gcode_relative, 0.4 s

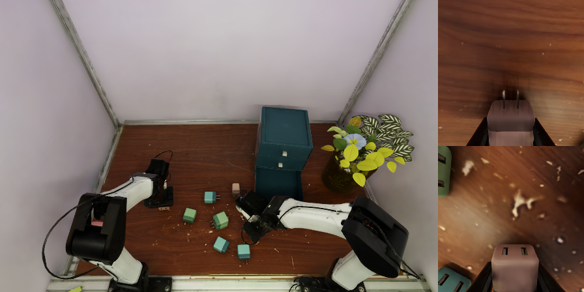R 192 -74 22, 16 13 -98, 62 -78 0, 41. L 296 273 24, 21 2 -98, 11 -99 0, 40. Camera -122 48 893, 63 1 -78, 1 -100 0

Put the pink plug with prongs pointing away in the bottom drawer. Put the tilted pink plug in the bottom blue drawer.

T1 G91 G1 X3.7 Y-18.3 Z59.1 A-0.3 B-3.0 C2.8 S25.5
T2 G91 G1 X-8.3 Y-0.9 Z48.0 A0.0 B-0.1 C0.0 S25.7
